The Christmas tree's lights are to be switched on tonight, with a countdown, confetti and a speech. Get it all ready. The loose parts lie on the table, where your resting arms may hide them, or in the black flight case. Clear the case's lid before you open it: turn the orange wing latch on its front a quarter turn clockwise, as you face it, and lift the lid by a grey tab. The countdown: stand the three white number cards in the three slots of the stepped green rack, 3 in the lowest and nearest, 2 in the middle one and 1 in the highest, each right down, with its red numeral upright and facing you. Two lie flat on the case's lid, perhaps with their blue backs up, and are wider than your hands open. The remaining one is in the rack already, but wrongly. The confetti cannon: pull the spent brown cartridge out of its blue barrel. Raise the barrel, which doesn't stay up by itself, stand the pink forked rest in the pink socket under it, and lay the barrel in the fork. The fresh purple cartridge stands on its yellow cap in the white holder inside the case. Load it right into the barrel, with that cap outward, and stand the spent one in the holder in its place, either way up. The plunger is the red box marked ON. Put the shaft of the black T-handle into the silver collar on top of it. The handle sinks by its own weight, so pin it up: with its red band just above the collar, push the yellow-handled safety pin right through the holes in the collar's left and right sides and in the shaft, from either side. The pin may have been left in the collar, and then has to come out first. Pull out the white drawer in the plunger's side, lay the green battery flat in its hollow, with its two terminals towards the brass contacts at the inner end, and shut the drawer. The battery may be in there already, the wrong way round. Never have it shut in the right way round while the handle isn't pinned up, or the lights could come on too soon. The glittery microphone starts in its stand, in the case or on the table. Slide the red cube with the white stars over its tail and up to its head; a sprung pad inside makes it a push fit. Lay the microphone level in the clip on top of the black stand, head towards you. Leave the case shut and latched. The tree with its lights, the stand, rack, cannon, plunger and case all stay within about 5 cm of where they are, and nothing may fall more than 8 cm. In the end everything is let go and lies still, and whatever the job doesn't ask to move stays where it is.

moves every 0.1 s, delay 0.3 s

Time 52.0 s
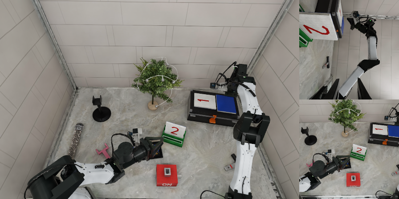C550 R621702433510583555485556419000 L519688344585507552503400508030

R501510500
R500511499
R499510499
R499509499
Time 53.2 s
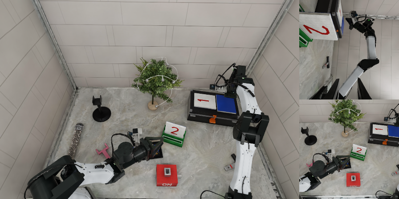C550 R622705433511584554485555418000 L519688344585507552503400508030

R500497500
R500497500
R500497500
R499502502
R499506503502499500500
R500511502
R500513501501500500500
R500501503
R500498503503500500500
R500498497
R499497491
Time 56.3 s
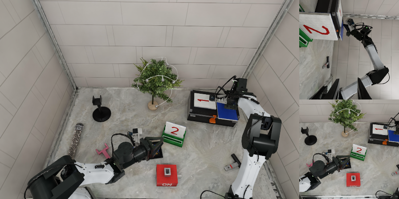C550 R619709416512582556485557419000 L519688344585507552503400508030

R501468488508501499500
R500463483511501498500
R500459478516501497500
R502457477519502496500
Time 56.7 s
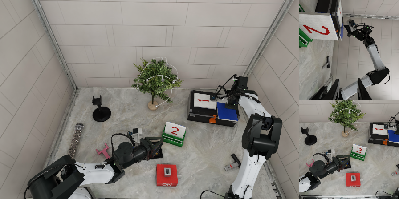C550 R618707413511584554485555418000 L519688344585507552503400508030

R502459472522502495500
R503459470525503494500
R502462467528503494540
R502463468530503494540
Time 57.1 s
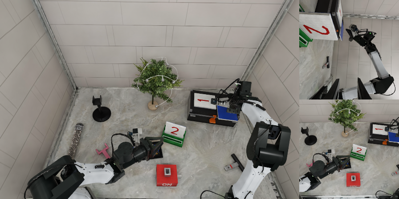C550 R616700403513578562486563424000 L519688344585507552503400508030

R501465472532503495540
R500466475533502495535
R499468479534502496528
R499469482535501496511
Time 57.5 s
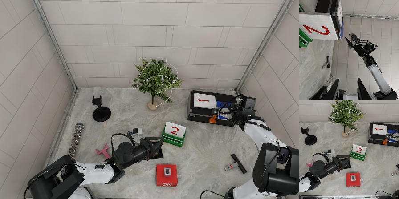C550 R614697388517563575489577437046 L519688344585507552503400508030

R499472487535500496500
R499474490534499496500
R498475493533499497500
R497475494532498497500
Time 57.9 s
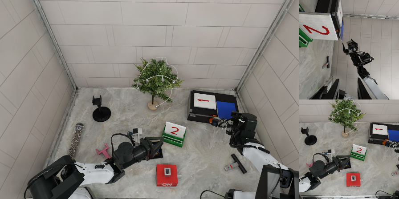C550 R612699378520544588493590457073 L519688344585507552503400508030

R497481495529497497500
R497487495525497497500
R498491497521498498500
R499491501518498498500
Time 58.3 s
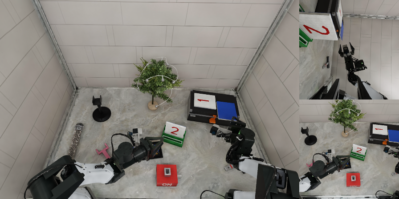C550 R611703374520526594496597474073 L519688344585507552503400508030

R501491508514499499500
R502492513510499500500
R502486511509499500500
R502481510509499500500
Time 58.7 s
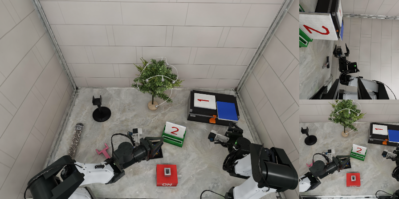C550 R611710373519520596498598480074 L519688344585507552503400508030

R501481507509499500500
R501484505507500500500
R501486505506500501500
R502487504506500501500
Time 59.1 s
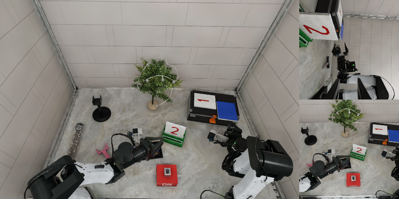C550 R611710375518517597498598483074 L519688344585507552503400508030

R501488504505500501500
R501491502504500500500
R500496501
hold
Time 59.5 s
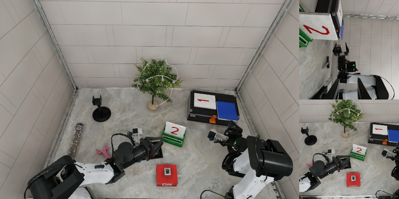C550 R611708376518514597498599487074 L519688344585507552503400508030

hold
R500502500
R500502500
R500502500
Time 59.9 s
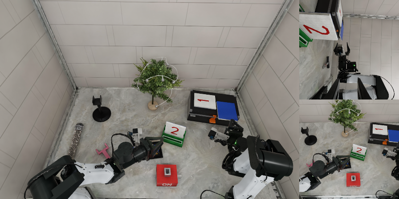C550 R611706376518511598498599489074 L519688344585507552503400508030

R500502500
R500502500
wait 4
R502502509499499500500
R503503518499497500500
R505504527
R505507529
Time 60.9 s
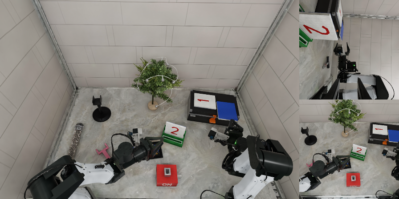C550 R611707377518511598498599489074 L519688344585507552503400508030

R503509525
R501509520
R500509515497499500500
R499508512
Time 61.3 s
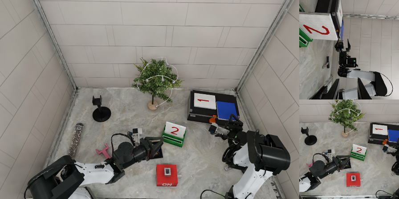C550 R614706387516509598498600491074 L519688344585507552503400508030

R499507507
R498506503
R498506501
R498506500
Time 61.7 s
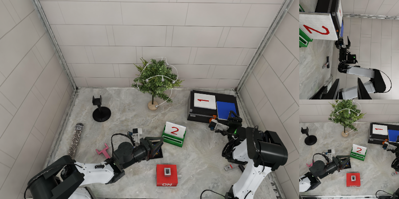C550 R615707391516510598498600491074 L519688344585507552503400508030

R498505500
R498505500
R499504500
R499503500
R499502500
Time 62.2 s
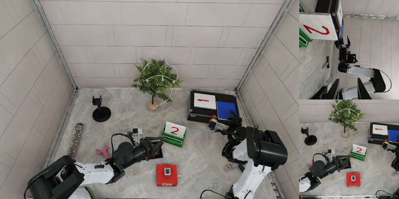C550 R615707391516511598498599490074 L519688344585507552503400508030

hold
hold
hold
R499500501501500500460
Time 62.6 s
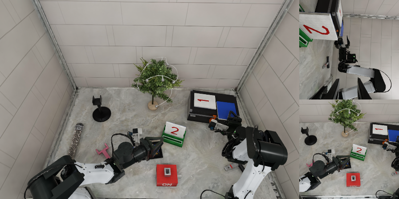C550 R615708391516512598498599488074 L519688344585507552503400508030

R499500501501500500460
R499499501501500500460
R500495500502500500466
R500494500502500500474
R500496500501500500491
